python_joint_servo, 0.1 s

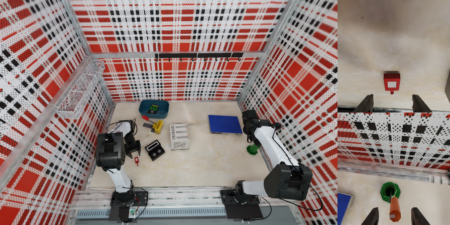R joints -6 77 66 -64 45 70, 252 -446 201, 13 -72 -68, -99 -16 -1, 38. L joints 4 103 65 -70 5 -13, 235 300 41, -31 -10 -95, 30 -95 0, 45. Camera -138 87 896, 65 -1 -76, -1 -100 0
right.servo_j([-0.100, 1.347, 1.155, -1.113, 0.777, 1.217])
right.gripper.move(0.038)
left.servo_j([0.062, 1.802, 1.138, -1.225, 0.089, -0.231])
left.gripper.move(0.045)

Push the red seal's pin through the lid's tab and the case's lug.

right.gripper.move(0.039)
left.servo_j([0.063, 1.802, 1.129, -1.229, 0.091, -0.228])
left.gripper.move(0.044)
